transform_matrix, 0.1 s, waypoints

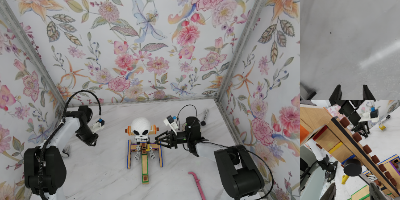R 330 -72 178, -1 100 -7, 76 -3 -64, 46. L 391 283 88, 5 -1 -100, -58 -81 -1, 31. Camera -60 -28 866, 70 -3 -72, -6 -100 -2
right matrix: 0.645 0.764 -0.011 0.330 0.059 -0.035 0.998 -0.072 0.762 -0.644 -0.067 0.178; gripper: 0.046
left matrix: 0.813 -0.581 0.045 0.391 -0.581 -0.814 -0.015 0.283 0.045 -0.014 -0.999 0.088; gripper: 0.031

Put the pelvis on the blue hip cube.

right matrix: 0.628 0.778 -0.010 0.330 0.060 -0.036 0.998 -0.073 0.776 -0.627 -0.069 0.180
left matrix: 0.713 -0.698 -0.068 0.376 -0.664 -0.703 0.255 0.337 -0.226 -0.137 -0.964 0.083; gripper: 0.032
